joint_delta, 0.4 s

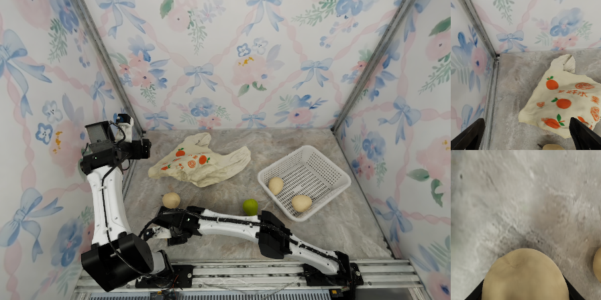R joints 77 152 140 -49 2 -28, 147 299 37, 15 46 -87, 95 19 26, 57. L joints 24 79 84 -44 19 17, 378 408 309, 80 -1 -60, -3 -100 -2, 91. Camera -114 80 865, 64 0 -77, -1 -100 -1

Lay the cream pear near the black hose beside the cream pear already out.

R500505508515502500494
